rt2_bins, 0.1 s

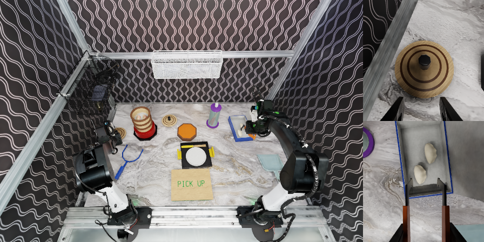R 390 -322 146, 40 -1 -92, -4 -100 -1, 45. L 406 462 56, 68 20 -71, 29 -96 1, 42. Camera -124 53 879, 62 1 -78, 0 -100 -1

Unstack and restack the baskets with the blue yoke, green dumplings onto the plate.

0 128 128 128 128 128 128 133 117 125 130 128 124 120 139
